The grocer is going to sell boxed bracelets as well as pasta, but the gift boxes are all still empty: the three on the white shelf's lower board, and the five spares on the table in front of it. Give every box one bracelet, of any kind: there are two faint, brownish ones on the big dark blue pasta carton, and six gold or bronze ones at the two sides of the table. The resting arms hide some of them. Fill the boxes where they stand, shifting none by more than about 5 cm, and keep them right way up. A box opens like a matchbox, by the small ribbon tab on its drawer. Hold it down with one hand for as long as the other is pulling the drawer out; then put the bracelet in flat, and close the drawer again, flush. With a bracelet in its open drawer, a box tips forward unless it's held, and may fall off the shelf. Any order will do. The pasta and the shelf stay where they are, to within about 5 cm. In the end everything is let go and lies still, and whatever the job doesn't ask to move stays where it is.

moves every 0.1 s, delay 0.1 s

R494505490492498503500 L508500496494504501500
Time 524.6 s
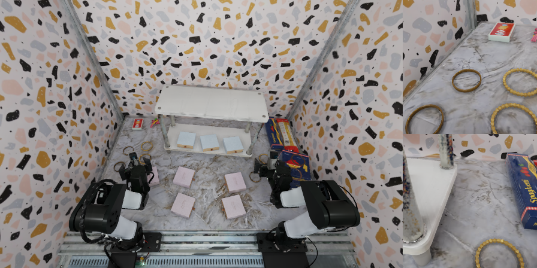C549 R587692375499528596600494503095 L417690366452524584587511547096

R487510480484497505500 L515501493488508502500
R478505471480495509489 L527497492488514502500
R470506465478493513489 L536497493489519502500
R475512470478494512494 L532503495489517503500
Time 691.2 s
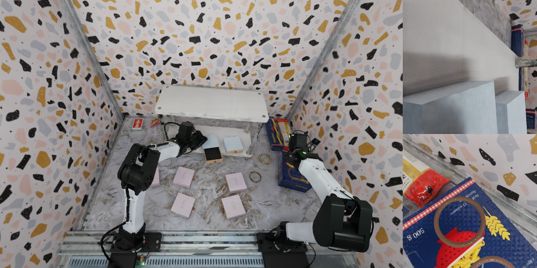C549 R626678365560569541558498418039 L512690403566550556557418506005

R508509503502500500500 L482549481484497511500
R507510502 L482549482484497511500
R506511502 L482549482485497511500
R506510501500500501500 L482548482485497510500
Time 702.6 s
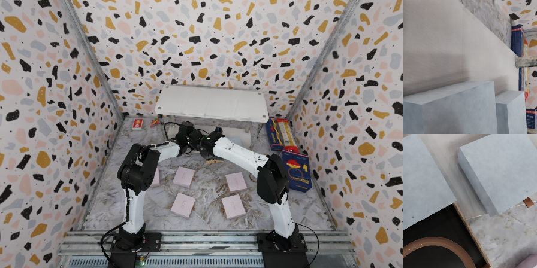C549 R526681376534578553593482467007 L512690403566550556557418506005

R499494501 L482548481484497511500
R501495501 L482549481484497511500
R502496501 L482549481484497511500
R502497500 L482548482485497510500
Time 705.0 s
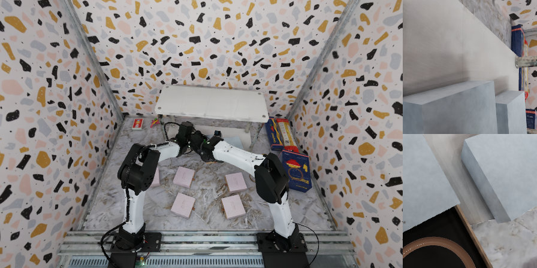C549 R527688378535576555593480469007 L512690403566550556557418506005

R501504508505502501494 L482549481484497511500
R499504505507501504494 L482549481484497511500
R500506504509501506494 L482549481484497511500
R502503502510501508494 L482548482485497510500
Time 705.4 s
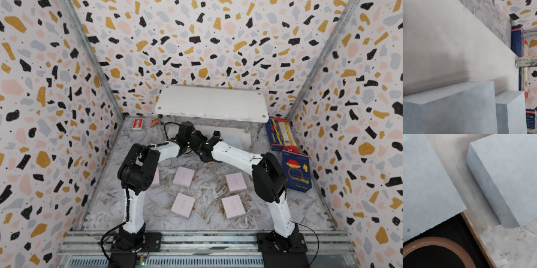C549 R526690380535574557593482467007 L512690403566550556557418506005

R504503500509501508494 L482548482485497510500
R505503498508501507494 L482549482484497511500
R504502499506501504494 L482549481484497511500
R504500499504501502494 L482549481484498511500
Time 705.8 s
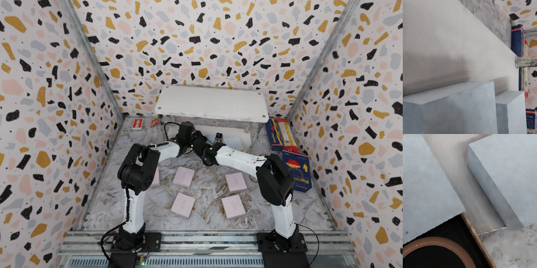C549 R526691379529572564594492466007 L512690403566550556557418506005

R503499499 L482548482485497510500
R504500498 L482548482485497510500
R504500498 L482548482485497511500
R504499498 L482549481484497511500
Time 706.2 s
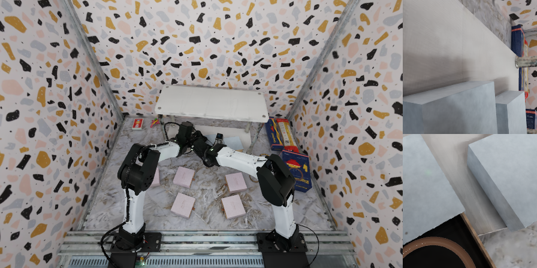C549 R526692380529571564594493466007 L512690403566550556557418506005

R504499498 L482549481484497511500
R504500498 L482548481484498511500
R504499498 L482548482485497511500
R504500498 L482548482485497510500
R504500498 L482548482485497510500
R504499498 L482549481484497511500
R504500498 L482549481484497511500
R505500498 L482548481484497511500
R504499498 L482548482485497511500
R504499498 L482548482485497510500
R504499498 L482548482485497510500
R505500498 L482549481484497511500
R504500498 L482548481484497511500
R505499498 L482548482484497511500
R504499497 L482548482485497511500
R504499497 L482548482485497510500
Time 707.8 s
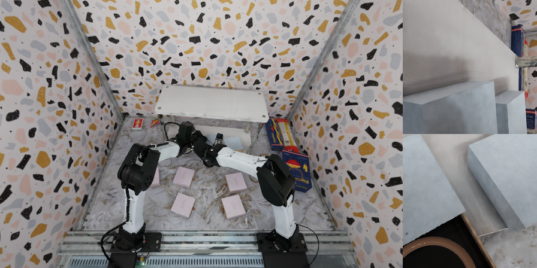C549 R526692380529571564594493466007 L512690403566550556557418506005

R504499497 L482548482485497510500
R505499497 L482548481484497511500
R505499497 L482548481484497511500
R504499498 L482549481484498511500
R504499498 L482548482485497510500
R504499498 L482548482485497510500
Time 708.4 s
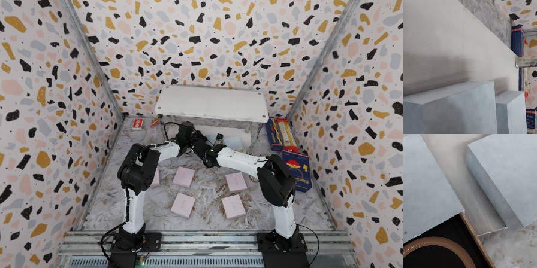C549 R527692379528571565594493466007 L512690403566550556557418506005

R504499498500501500514 L482548482485497510500
R504499499500501500508 L482549482484497511500
R505492495499501499505 L482549482484498511500
R505483492499500498500 L482549482484497511500
R497476491506495501504 L482548482485497510500
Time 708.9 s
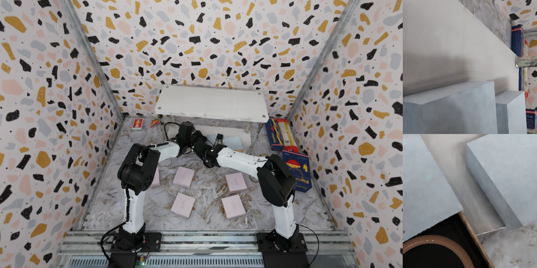C549 R527692379529571564594492466014 L512690403566550556557418506005

R487469492513489505500 L482548482485497510500
R484474487518483506514 L482548482485497510500
R484481485520480506512 L482549482484497511500
R484489486521479505518 L482549482484498511500
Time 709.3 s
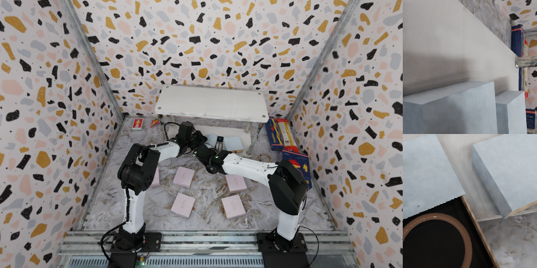C549 R526687372519567572597496477026 L512690403566550556557418506005

R481492489521478506512 L482549482484498511500
R478494495522477507509 L482548482485497510500
R477495499522477508500 L482548482485497510500
R478495510521477508500 L482548482485497510500
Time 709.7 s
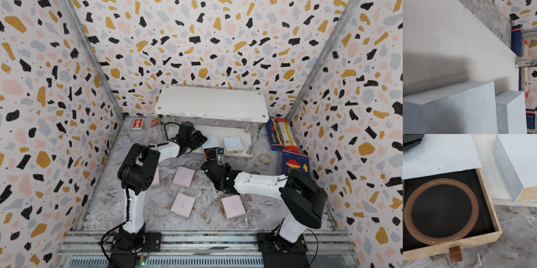C549 R526692365502556583600498499042 L512690403566550556557418506005

R477494519520476508500 L482549482484497511500
R483494529513483505500 L482549482484498511500
R491502535505492501500 L482549482484497511500
R490501538502495500500 L482548482485497510500
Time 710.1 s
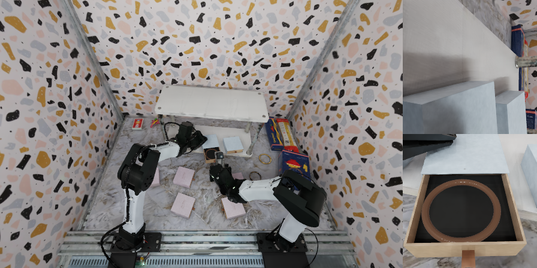C549 R524695368486546588599498516043 L512690403566550556557418506005

R485497541502496501500 L482548482485498510500
R484493543502496503500 L482548482485498510500
R485494542502496503500 L482549482484497511500
R487494537502496503500 L482549482484497511500
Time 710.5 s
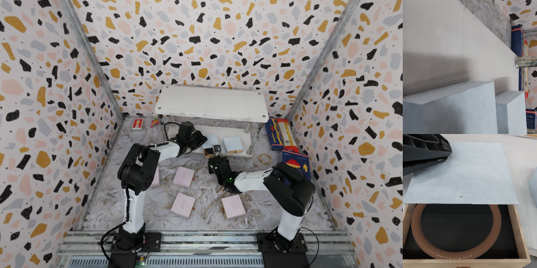C549 R522696379487546588598496517043 L512690403566550556557418506005

R488496532501497503500 L482549482484497511500
R490498526501497502500 L482548482485497510500
R491499522501497502500 L482548482485498510500
R493500516501497502500 L482548482485498511500
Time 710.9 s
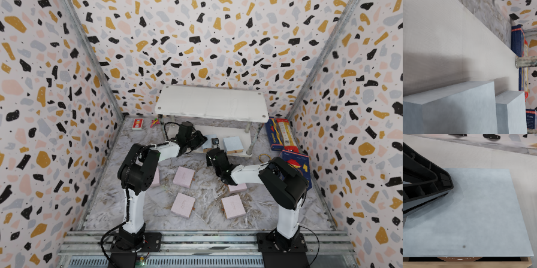C549 R519695388486545588598497517043 L512690403566550556557418506005

R494500511500498502500 L482549482484497511500
R495499510501498502500 L482549481484498511500
R496499509501498503500 L483548481484498510500
R497494503500498502500 L489534486489499507500
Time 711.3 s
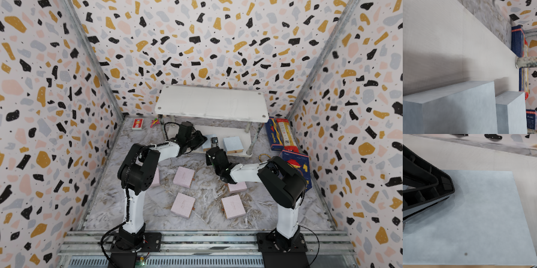C549 R519695389486546588598496518043 L512690403566550557557418505005

R498490497499498501500 L495521490493500504500
R499488494 L497516491494500503500
R504475487 L499499489496501502500
R511466480501498503500 L501483488498501501500
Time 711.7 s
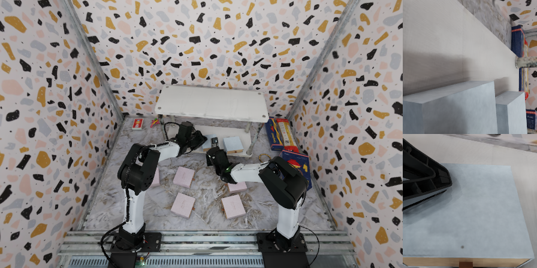C549 R520695388486548587598495518043 L512690403566550557557418505005

R521468476501498503500 L497478479
R528474476500498503500 L494473470499501501500
R527485481 L495470467
R530494483497499501500 L504469467504501499500
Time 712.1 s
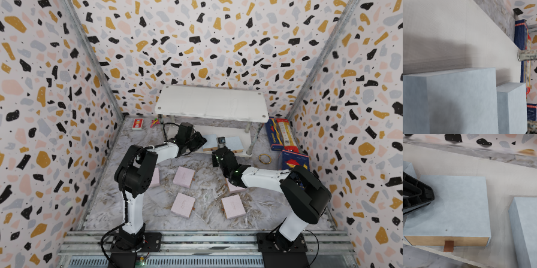C549 R527684380485546587598496519043 L511689398565553554559419508005

R534498484496499501500 L513471467505500498500
R533500485496499501500 L516475468505500498500
R533499486497498502500 L525476475505500498500
R531500487497498502500 L531474483505499497500
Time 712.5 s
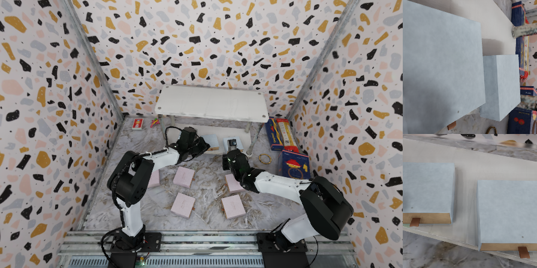C549 R539683375487549586599497516043 L516686387566554552560420506005

R531501488497498501500 L533474488505499497500
R524504494498498501500 L536473492506499496500
R516506500499497502500 L533474498505498496500
R510509504500497502500 L529481500504498497500
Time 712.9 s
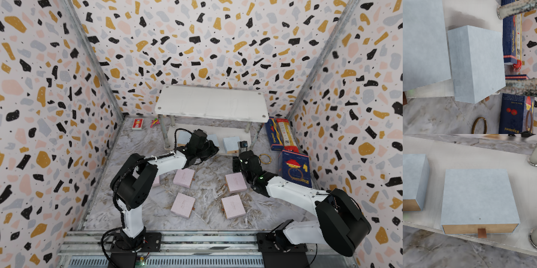C549 R550683372489551585599497514043 L528683381568552551560420502005

R507506505501497502500 L524487501503498498500
R502500506503497503500 L515490501502498499500
R498498506503497503500 L512490504502498498500
R496497505503497503500 L511490506502498498500
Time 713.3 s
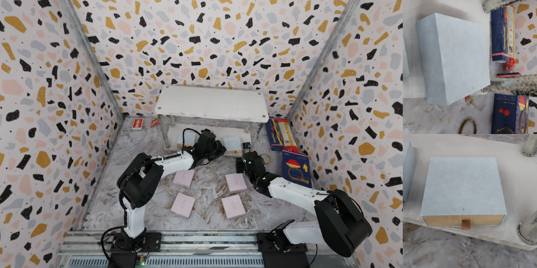C549 R554686372490553584599496514043 L536682380569551551559419500005

R495497505503497503500 L511491507
R496498504502498503500 L511491505
R496498504502498503500 L510490504
R497499504502498503500 L510490505
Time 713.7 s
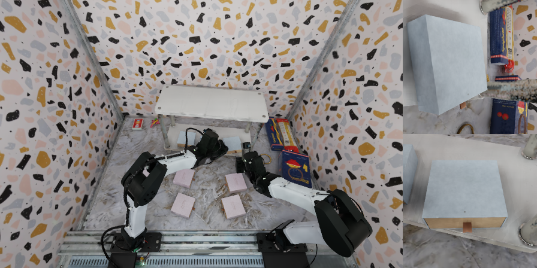C549 R554686373489552585599497514043 L538682382569551552559419500005

R497499504502498503500 L510491505
R497499504502498503500 L508492504
R497499504502498502500 L504493502
R497499504501498502500 L502492501
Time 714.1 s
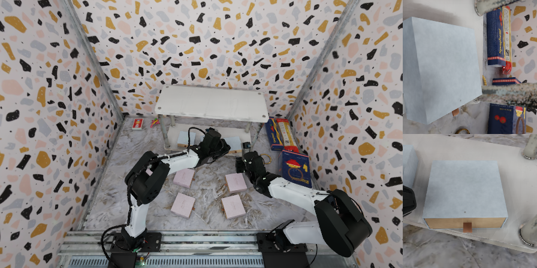C549 R554685373489552585599497515043 L541682383569550552559419500005

R497499503 L501491501
R497500503 L501491501
R498500503 L501491501
R498500503 L502491501
R498499503 L502491501
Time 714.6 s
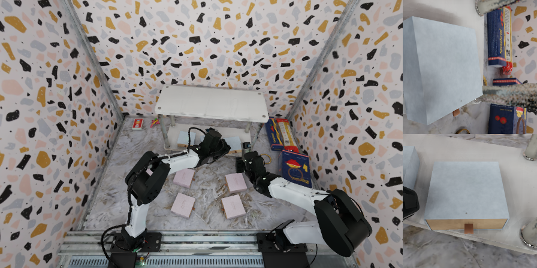C549 R554685373488552585599497515043 L541682383569550552559419500005

R498499503 L501492500
R498499503 L500494500
R498499503 L500495500
R498499503 L500495500
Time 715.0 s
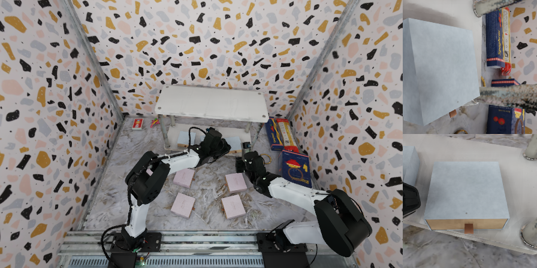C549 R554685373488552585599498515043 L541681383569550553559419500005

R498499503 L500495500
R498498503 L500495500
R498497502 L500495500
R499497502 L500495500
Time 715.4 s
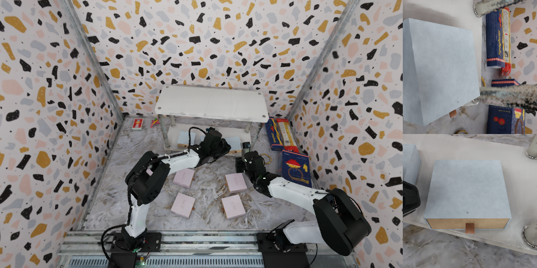C549 R553686373487552584599498516043 L541681383569550553559419500005

R499497502 L500495500
R499497502 L500495500
R499497502 L500495500
R499497502 L500495500
R499498502 L500495499
R499498501 L500495500
R499498501 L500496500
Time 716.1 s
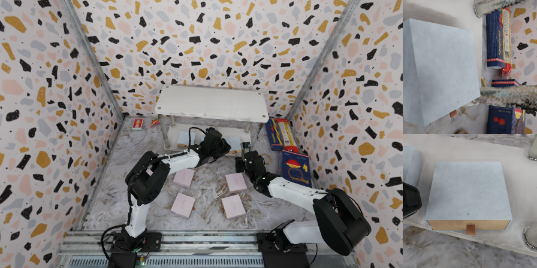C549 R553686373487552585599498516043 L541681383569550553559419500005

R500498501 L500495500
R500498501 L500495500
R500498501 L500495500
R499498501 L501501511501501499500
R499498501 L502506523
R499498501 L503514534
R499498501 L502529540498502502500
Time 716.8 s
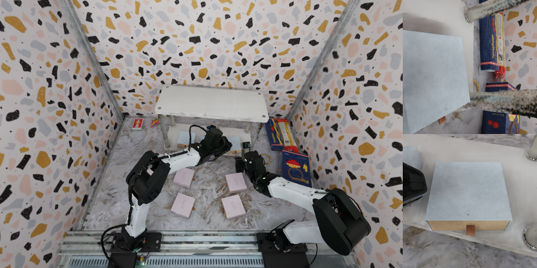C549 R553686373487552585599498516043 L543678387570547554557418499005

R497503508503499502500 L499535538497502503500
R494508515505498503500 L499532532497502503500
R495518520504498502500 L500528519499502502500
R496524521502498501500 L501526510501502501500
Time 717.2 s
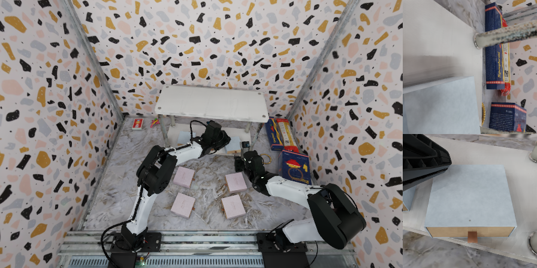C549 R552688376486550585599499517043 L543683399569548555557418500005

R497518519 L497534501498502504500
R497509517501499501500 L494539497495502506500
R496499516 L492543495493502507500
R495493515503499501500 L490545493492502508500
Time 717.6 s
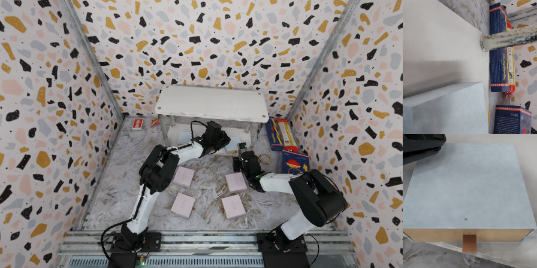C549 R552697381486553584598499517043 L543687400568549555558418501005

R496494510 L490546493492501508500
R498497506 L490544493492501508500
R499498505 L490542493493501507500
R499499504 L489543492492501507500
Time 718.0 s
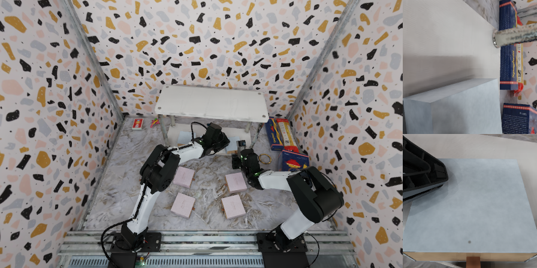C549 R551696384485551585598499518043 L543690399567552553560420503005

R499499504 L489546491492501508500
R499498505 L488548491491501508500
R499498505 L487551490490501509500
R499497504 L488551490490501509500
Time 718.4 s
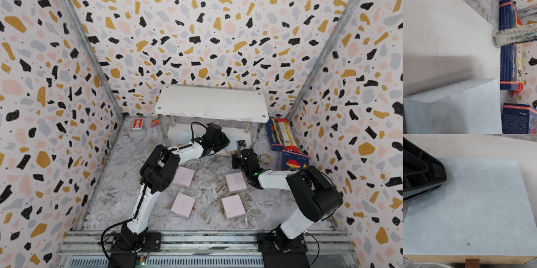C549 R551696384485551585598499518043 L543690399567552553560420503005

R499497503 L487551490490501509500
R499497503 L488550490491501509500
R499497503 L488551490490501509500
R499498503 L488551490490502509500
R499499502 L488551490490502509500
